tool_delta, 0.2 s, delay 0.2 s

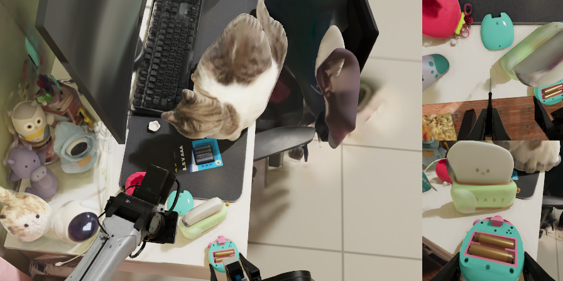R 36 1206 272, -34 30 89, 94 -1 35, 69. L -110 1111 324, 11 98 17, 99 -9 -14, 9. Camera 1219, 0 90 44, 100 0 0

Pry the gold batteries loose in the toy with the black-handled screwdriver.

R500500500500500500494 L508481538511531498498
